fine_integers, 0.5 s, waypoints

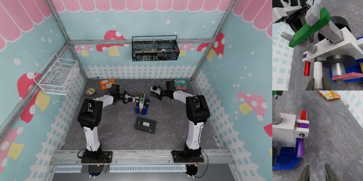R 467 -96 91, 31 82 -49, 95 -22 23, 24. L 414 53 119, 19 -91 -36, -70 13 -70, 12. Camera -125 46 876, 63 -1 -78, -1 -100 0
46701,-9649,9096,-17574,-15954,-12392,2438,41445,5332,11853,10569,-21276,15816,1159

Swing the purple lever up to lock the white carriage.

44950,-8713,8047,-17424,-14604,-10436,2422,41426,5361,11791,10613,-21246,15780,0
